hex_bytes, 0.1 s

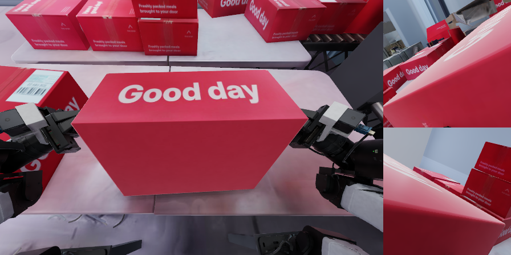R 220 276 240, -77 -20 61, 63 -40 66, 0. L -204 273 215, 82 -16 55, 56 43 -71, 0. Camera 555, 3 84 54, 100 -3 0

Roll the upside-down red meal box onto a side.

8257B97C17EA7FA7FBFFF82984A7D380480B826FFF
